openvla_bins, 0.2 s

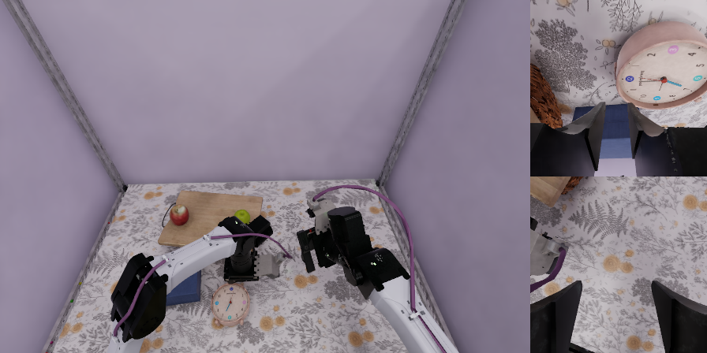R 138 197 720, -30 -1 95, 91 -30 28, 76. L -101 312 826, 1 71 71, -1 71 -71, 25. Camera 885, -1 -71 -71

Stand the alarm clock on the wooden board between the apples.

144 131 123 128 136 137 234 128 131 131 128 128 128 75
